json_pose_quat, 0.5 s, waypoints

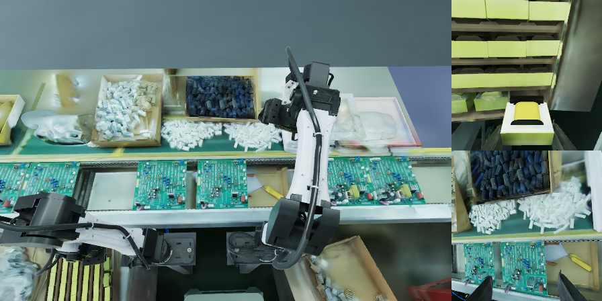R 316 -170 261, 47 31 -83, -7 -92 -38, 59. L 28 400 -116, 8 16 -98, 98 15 10, 43. Camera -118 -26 872, 48 -2 -88, -2 -100 1
{"right": {"position": [0.316, -0.170, 0.261], "rotation": [0.181, -0.953, 0.079, -0.229], "gripper": 0.059}, "left": {"position": [0.028, 0.400, -0.116], "rotation": [0.023, -0.647, -0.757, -0.088], "gripper": 0.043}}

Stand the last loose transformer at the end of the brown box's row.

{"right": {"gripper": 0.060}, "left": {"position": [0.026, 0.397, -0.119], "rotation": [0.024, -0.647, -0.758, -0.075], "gripper": 0.000}}
